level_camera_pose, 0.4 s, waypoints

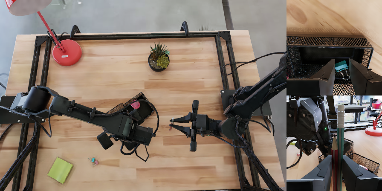R 110 690 117, -98 13 14, 14 2 99, 11. L -88 821 117, -10 99 14, -80 0 -60, 16. Camera 869, 1 95 31, 100 -1 0
R528673279402513514514502599011 L478705279490599514420500440016

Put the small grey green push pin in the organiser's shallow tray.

R528673279402513514514502599000 L478710279491599514420501441000
